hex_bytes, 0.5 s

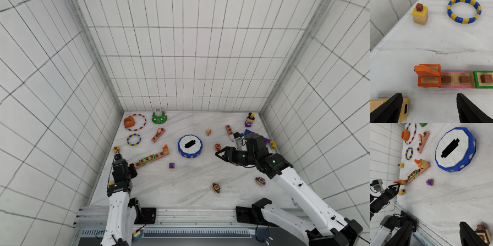R 179 656 350, -67 62 40, 71 70 11, 56. L -330 810 342, -33 70 63, 88 0 47, 62. Camera 893, 0 76 65, 100 0 0

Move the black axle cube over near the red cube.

58896E98650853465E6638087FE7F8800800800515
